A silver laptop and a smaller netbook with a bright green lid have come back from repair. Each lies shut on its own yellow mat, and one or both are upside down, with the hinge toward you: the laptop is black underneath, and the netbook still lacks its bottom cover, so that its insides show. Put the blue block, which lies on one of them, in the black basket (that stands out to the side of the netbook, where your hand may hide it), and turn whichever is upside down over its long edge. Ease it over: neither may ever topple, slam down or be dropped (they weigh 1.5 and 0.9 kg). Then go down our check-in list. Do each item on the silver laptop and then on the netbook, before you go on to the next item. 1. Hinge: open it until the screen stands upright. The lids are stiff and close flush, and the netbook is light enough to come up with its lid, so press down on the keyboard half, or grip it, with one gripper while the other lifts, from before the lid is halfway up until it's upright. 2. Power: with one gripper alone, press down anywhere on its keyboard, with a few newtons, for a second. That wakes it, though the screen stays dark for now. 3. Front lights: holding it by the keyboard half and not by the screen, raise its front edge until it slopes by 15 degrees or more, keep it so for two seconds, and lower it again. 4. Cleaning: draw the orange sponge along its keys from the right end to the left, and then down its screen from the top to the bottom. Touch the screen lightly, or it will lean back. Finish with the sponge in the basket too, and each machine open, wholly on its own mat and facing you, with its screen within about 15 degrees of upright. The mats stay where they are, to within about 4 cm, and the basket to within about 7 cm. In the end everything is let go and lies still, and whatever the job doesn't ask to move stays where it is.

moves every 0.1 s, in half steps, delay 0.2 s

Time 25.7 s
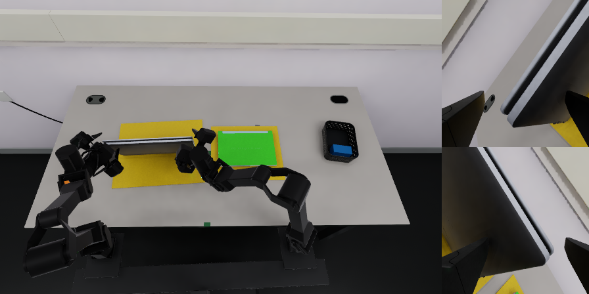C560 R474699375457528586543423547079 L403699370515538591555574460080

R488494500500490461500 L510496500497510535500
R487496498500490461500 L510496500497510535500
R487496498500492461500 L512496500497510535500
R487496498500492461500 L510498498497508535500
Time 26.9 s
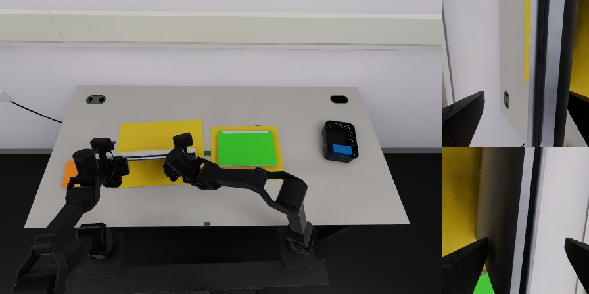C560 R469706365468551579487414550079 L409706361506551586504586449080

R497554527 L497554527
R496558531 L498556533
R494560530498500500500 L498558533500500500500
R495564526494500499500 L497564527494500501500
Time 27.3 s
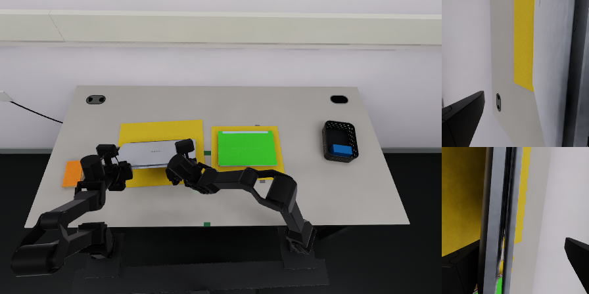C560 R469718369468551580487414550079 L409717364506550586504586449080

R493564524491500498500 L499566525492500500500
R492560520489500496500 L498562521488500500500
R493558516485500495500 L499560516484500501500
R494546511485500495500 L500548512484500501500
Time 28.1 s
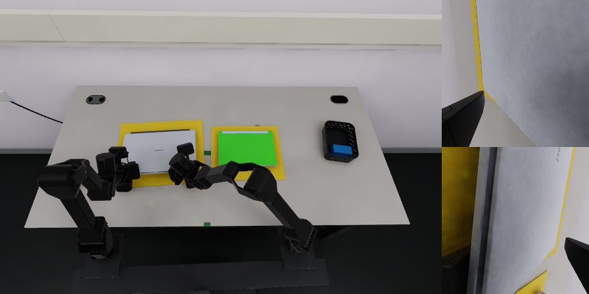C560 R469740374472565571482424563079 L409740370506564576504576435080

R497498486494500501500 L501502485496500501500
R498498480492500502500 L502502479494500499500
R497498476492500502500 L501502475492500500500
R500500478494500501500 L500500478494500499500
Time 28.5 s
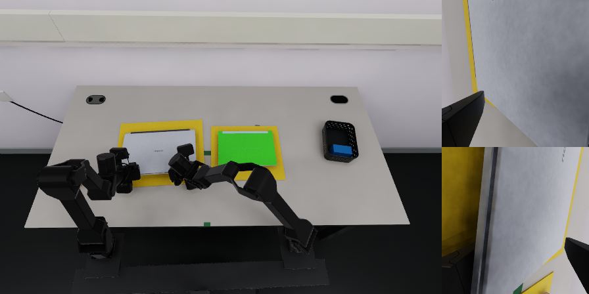C560 R469740371473568568482427566079 L409740367506567574503574433080

R502502479494500499500 L500500480494500499500
R501502485 L501502484
R500500488496500501500 L502502487496500501500
R500500490496500501500 L502500489
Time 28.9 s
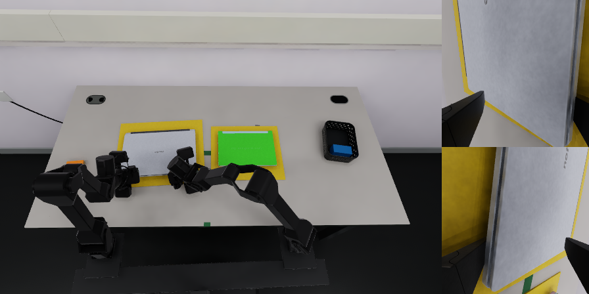C560 R469741367473571565481430569079 L409741363506571570504570429080

R500500490496500501500 L500500488496500501500
R500502488496498501500 L500502488
R502502487496500499500 L500504488496498499500
R500502492 L500502490
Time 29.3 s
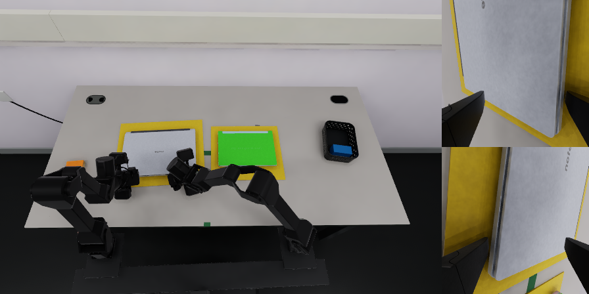C560 R469741365472572563481431570079 L409741361506572569504569428080

L499500496
hold
hold
hold
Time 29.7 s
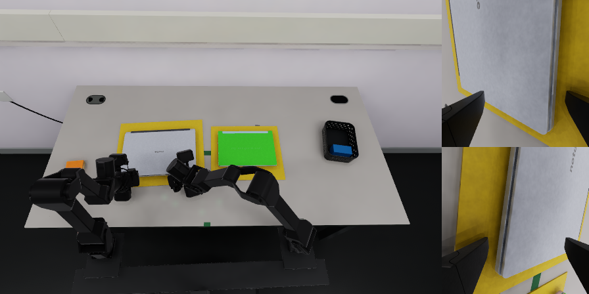C560 R469741364473573562481432571079 L409741360506573568504568427080

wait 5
R502482491492498500500 L500484490492500500500
R502464481482498500500 L500466482484500499500
R502454487481506508500 L501460484480496494495
R503456495485514515500 L498458492485490489495
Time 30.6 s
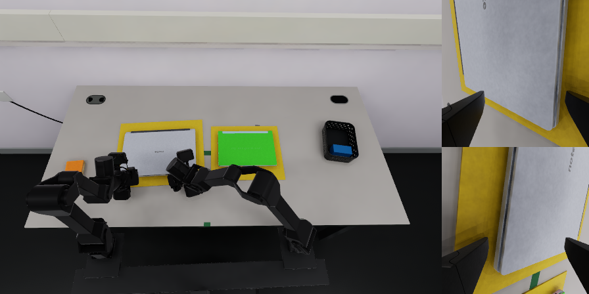C560 R470738362473577558480437575079 L409738358506577564505564423080

R511478502489524525485 L494476501491478477486
R511494502488532533485 L490496500492470469488
R515506501487536537480 L488504500493464465481
R513504504489538539487 L488506500493464465487
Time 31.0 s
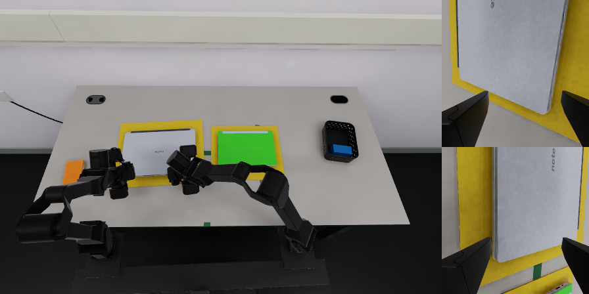C560 R471733362470578556502442582066 L408732358508580560523556421066

R513506502489536539482 L488506500495464464481
R513504502489536537488 L488506500495464464487
R513502504489538537483 L490506502495464464482
R513502504488538539488 L490506500493464465488
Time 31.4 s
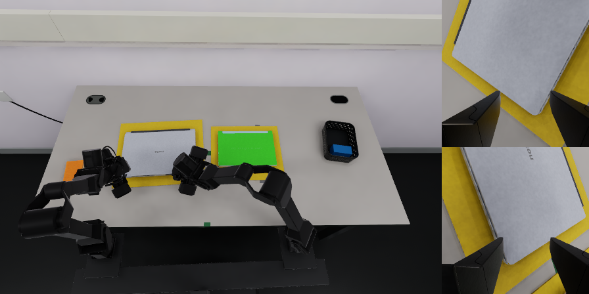C560 R473734363466573559538453580044 L406733358512580559555544429044

R515504501488536539482 L488506500493464465482
R515504503489538539488 L488504500492464463488
R513504504489538537489 L490506500492464463488
R513506502489538537494 L490508500493464465493
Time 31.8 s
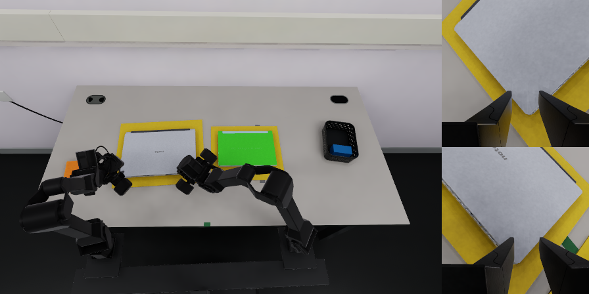C560 R476734363464568564568473568022 L403734358517579559580524446023

R513508502489536537500 L490508502495464464500
R515512501489536537500 L490508500495464464500
R513510502489534537500 L492510500493466467500
R511508502489534535500 L494510499494468469500
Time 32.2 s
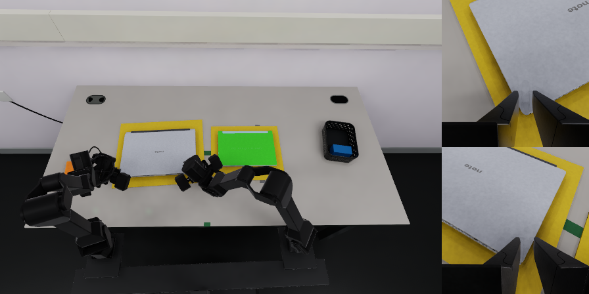C560 R479735364466564569588496547017 L401736358520576561595501468016

R508506500491528528500 L496508499495474475500
R506506501494522522500 L496506499496480480500
R506504499496514513500 L498504500498488488500
R502502500496510509500 L498504500498492492500
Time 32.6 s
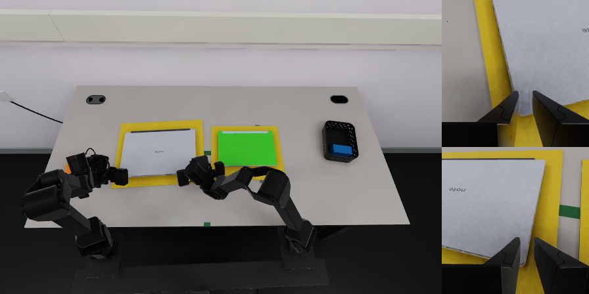C560 R480737364468561573595517528017 L400737358522575562598482487016

L500502498
hold
hold
hold
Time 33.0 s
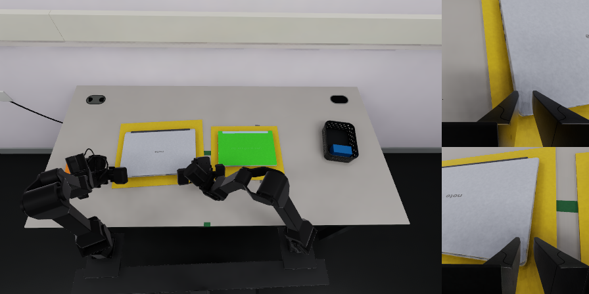C560 R481737364469561573595521523017 L400737358522575563597479491016

hold
R495516503 L502518502
R493532506 L503534504
R493528504 L503528504500502498500
R494518501 L502518502
R492514502 L504516501
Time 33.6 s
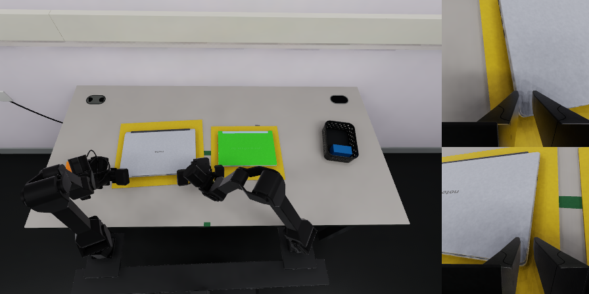C560 R480742365469561573595521523017 L400742359522574563597479490016

R493510504 L506512501
R494506499 L506506501
R493502497500498502500 L506502499
R492498500 L508500498
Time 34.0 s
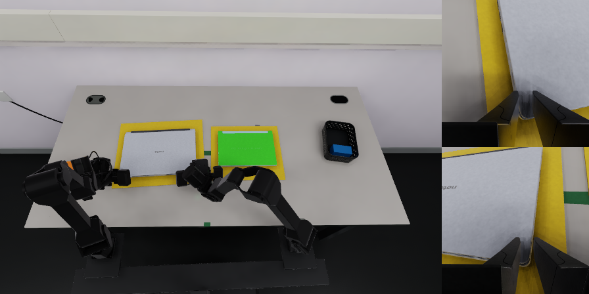C560 R478743365469561573595521523017 L401744359523574563597478490016

R491498498500498502500 L507502496500502498500
R489496496500496502500 L509502496499504496500
R491498496 L511500496499504496500
R489496496499496504500 L512500498499504496500
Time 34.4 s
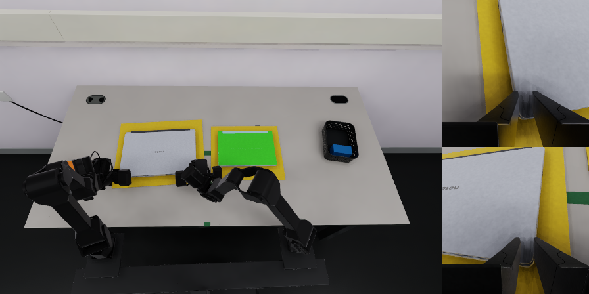C560 R478743365468560574595521524017 L401744359523574563597478491017

R485492495499496506500 L514500497499504494500
R483492495499496504500 L515500495499506494500
R485494497 L513500495499506496500
R487494496 L511502496
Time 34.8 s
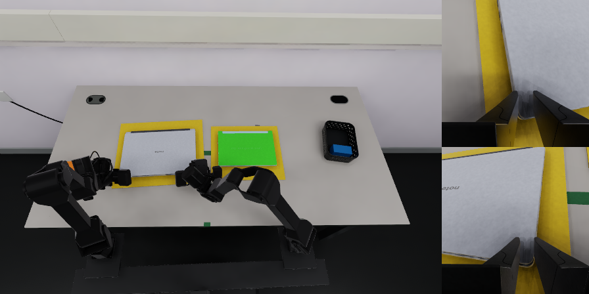C560 R478743365468560573595521524018 L401744359523574563597478490018

R487494496499496504500 L512500498
R487494496499496504500 L512500498
R487494495 L511502496
R487494496 L512500498
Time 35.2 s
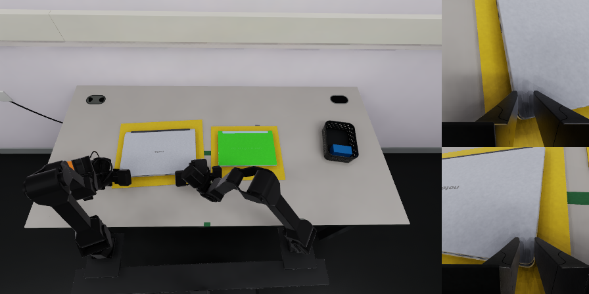C560 R478743365468560573595521524018 L402743359523575562597478490018

R487494496 L512500498
R487494495 L512500498
R487494496 L512500498
R487494495 L509500496
R487494496 L511502496
R485486497 L510494500497502496500
R485476499497498505500 L510490500495502495500
R484466499489496504500 L509476504489504496500
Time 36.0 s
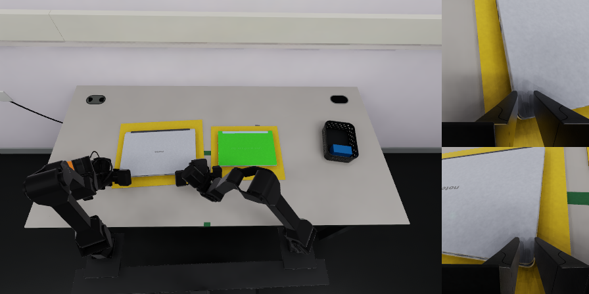C560 R478743365468561573595521524018 L402743359523575562597478490018

R484456501484496503500 L509468504485504497500
R485444505478496502500 L508456509479502496500
R487438507474496503500 L508450511474502495500
R488430513470496502500 L507440517470504494500
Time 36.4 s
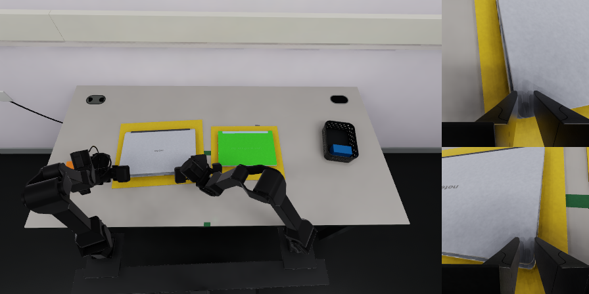C560 R478738366470569566595522521018 L402738359524581554597476493018

R487428517468496502500 L508438521466504495500
R488426521468494502500 L509436525467502497500
R488430523468494502500 L507440527467502497500
R488438521472496502500 L507448525471502496500
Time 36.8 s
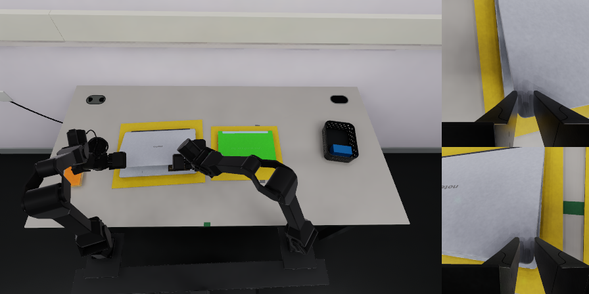C560 R477727369471583548596525515018 L401726363526591533596473498018

R487448519474496501500 L509456523474502495500
R487468509486496503500 L509476513485502495500
R488482502497498505500 L509492506495502497500
R489492496 L508500500
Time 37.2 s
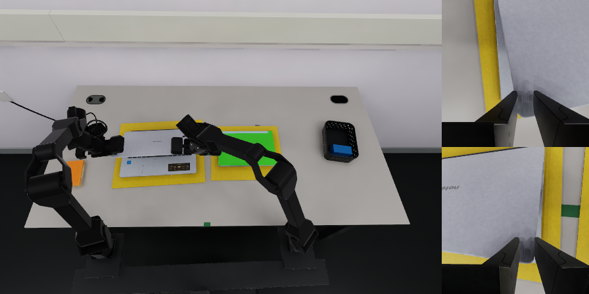C560 R477718374471590532596527510018 L401718368527595517596472503018

R489492496 L510500500
R489492496 L510500500
R489492496 L508500500
R487492496 L508500500
